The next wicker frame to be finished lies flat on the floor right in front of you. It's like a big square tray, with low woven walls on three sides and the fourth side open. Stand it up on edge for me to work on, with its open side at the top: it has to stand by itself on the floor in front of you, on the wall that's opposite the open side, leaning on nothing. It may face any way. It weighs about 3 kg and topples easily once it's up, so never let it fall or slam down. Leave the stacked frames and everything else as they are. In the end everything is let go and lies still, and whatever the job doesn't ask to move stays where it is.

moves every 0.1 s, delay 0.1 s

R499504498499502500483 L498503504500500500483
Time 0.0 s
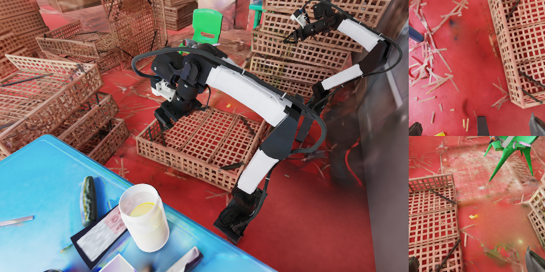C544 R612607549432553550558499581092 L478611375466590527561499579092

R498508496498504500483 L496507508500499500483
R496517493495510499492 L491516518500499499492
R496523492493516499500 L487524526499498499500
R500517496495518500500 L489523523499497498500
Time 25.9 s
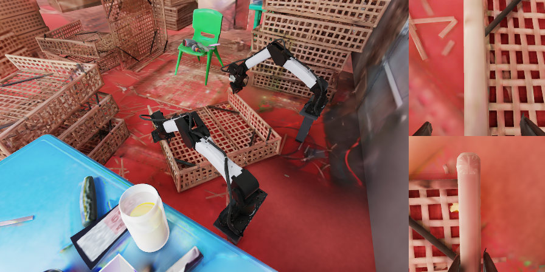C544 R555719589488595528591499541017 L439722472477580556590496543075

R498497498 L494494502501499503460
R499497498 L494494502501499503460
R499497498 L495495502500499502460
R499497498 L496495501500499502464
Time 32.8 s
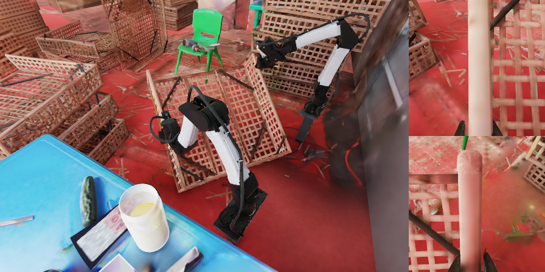C544 R578644545469564570591500541017 L454679442461536585591498542017

R499418477518498514490 L499429485517499510490
R496427486516498512490 L496432491515499509490
R497410486520498515490 L496421493519499511490
R494417494518498514490 L494424499518499511490
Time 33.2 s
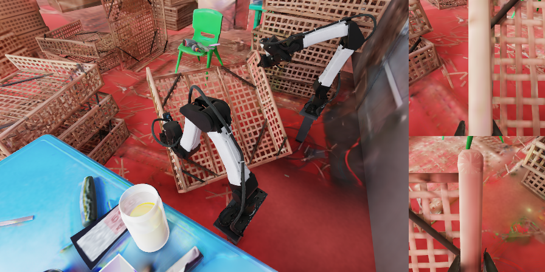C544 R580638539466560573591500542017 L456676437460532586590498543018

R493421497517499513490 L493426501517500510490
R493426501516500512490 L490428504516499510490
R492428503516500512490 L490428505516499510490
R492428503515500512490 L490429505516499510490
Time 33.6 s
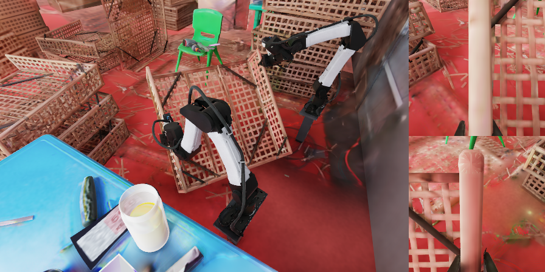C544 R580636536464557574590500544017 L456675435459530586590498543017

R492428503515500512490 L490429505516499510490
R493431504515501512490 L491429505515499510490
R498418500519502513490 L494414504520499513490
R501431503516504511490 L495416504519500514490
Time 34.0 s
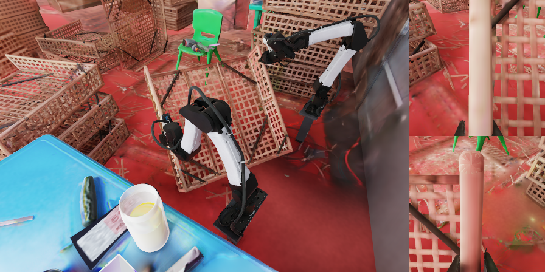C544 R579628534459552575588501548018 L455674434458529586589495545018

R502443506513505510490 L494420505517500514490
R502458510510507508490 L494424506515501514490
R503467512507507507490 L494426506514501514490
R502468512507508507490 L493427505514500515490
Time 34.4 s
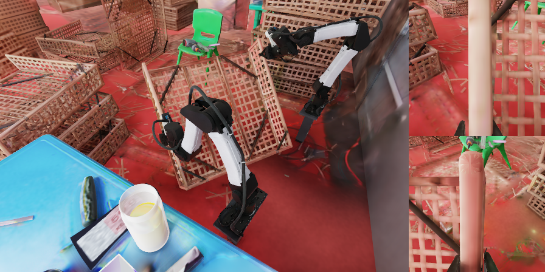C544 R578620532455546577586501550018 L456672434458526587589494545017

R502468512507508507490 L493427505514500515490
R503471511507508507490 L493428505514500514490
R500462520509507509490 L490421513517499516490
R501472519507507508490 L491428513515499515490
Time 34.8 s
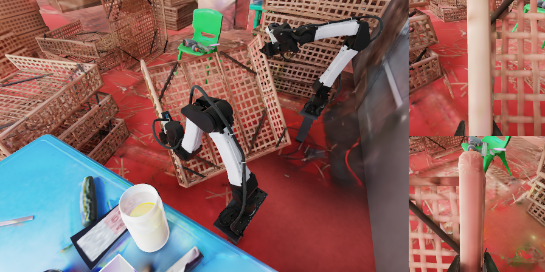C544 R577615533453542578586501551018 L455668435456522587589494546017

R499464524510505508490 L490428521517499514490
R497468533510505507490 L490434531516500513490
R494470542510504507490 L488440538516500512490
R497478538508505505490 L490449537514501511490
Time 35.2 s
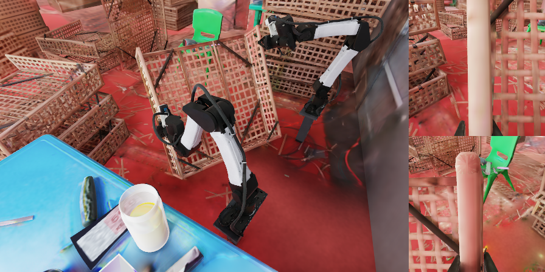C544 R573605538448531580584503553017 L451658439451510587587497550017

R495487541506505503490 L491461538512502509490
R490493544504504502490 L490471538510501506490
R484495549504503502490 L488474540509501505490
R487496537502503502490 L490474529508501505490
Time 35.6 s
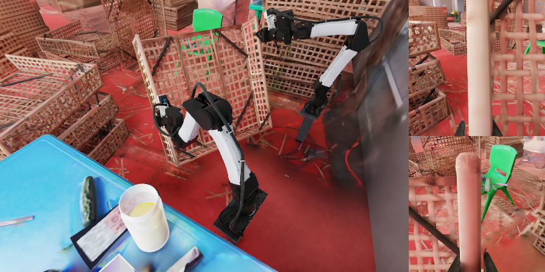C544 R570599548448523582585502553017 L448652450450501586586498550017

R487493537502502503490 L489468529509500506490
R485487540503501504490 L486462532509500507490
R480485548504500505490 L483458538510499508490
R486484537503499506490 L486456528510499508490
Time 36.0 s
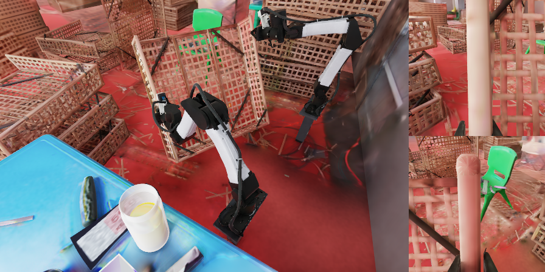C544 R565601559449523583585500552017 L445655459449502586586497551017

R486483536503499506490 L487454527510499508490
R484483540503499506490 L486454531510499508490
R480483545503498506490 L483454535510499508490
R479483548503497506490 L483452536510498508490
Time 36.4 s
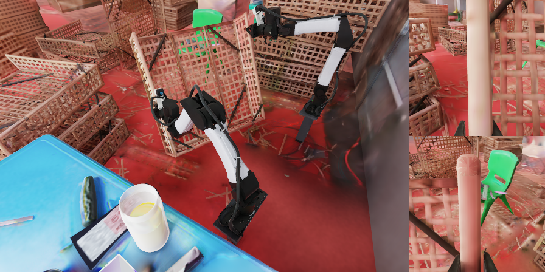C544 R560600569449521583585499553017 L441655467448501585585496552017

R480482548503497507490 L483449536510498509490
R483480543503497507490 L485446531511498509490
R483477542504497507490 L485444531511498510490
R482475543504496508490 L484440532511498510490
